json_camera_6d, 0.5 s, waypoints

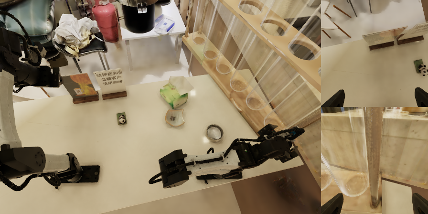R 490 120 723, 84 -27 46, 49 76 -43, 93. L -413 -96 669, -5 5 100, 100 0 5, 94. Camera 841, 2 -51 -86
{"right": {"position": [0.490, 0.120, 0.723], "rotation": [0.236, -0.588, -0.774, 0.485, 0.761, -0.430], "gripper": 0.093}, "left": {"position": [-0.413, -0.096, 0.669], "rotation": [-0.006, -0.999, 0.045, 0.999, -0.004, 0.045], "gripper": 0.094}}

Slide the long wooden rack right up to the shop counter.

{"right": {"position": [0.517, 0.102, 0.720], "rotation": [0.176, -0.572, -0.801, 0.443, 0.773, -0.455], "gripper": 0.078}, "left": {"position": [-0.413, -0.096, 0.669], "rotation": [-0.006, -0.999, 0.045, 0.999, -0.004, 0.045], "gripper": 0.094}}
